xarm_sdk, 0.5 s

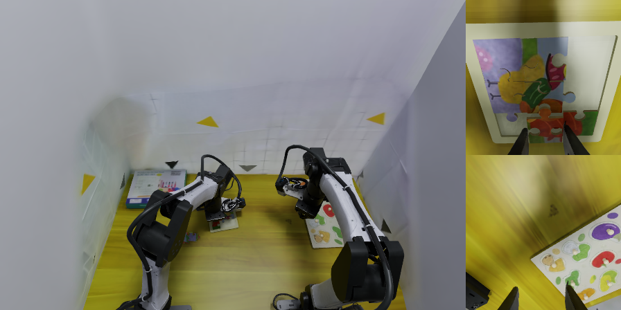R 265 -240 164, 2 0 -100, 82 -57 2, 38. L 324 60 23, 1 0 -100, -99 -15 -1, 28. Camera -77 23 903, 62 -4 -78, -5 -100 2
right.set_servo_cartesian([265.4, -239.7, 164.4, 178.9, -0.4, 55.5])
right.set_gripper_position(348)
left.set_servo_cartesian([323.7, 60.4, 22.9, -179.4, -0.4, -81.2])
left.set_gripper_position(259)

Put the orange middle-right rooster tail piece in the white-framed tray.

left.set_servo_cartesian([322.6, 61.0, 19.9, -179.7, -0.2, -80.8])
left.set_gripper_position(235)
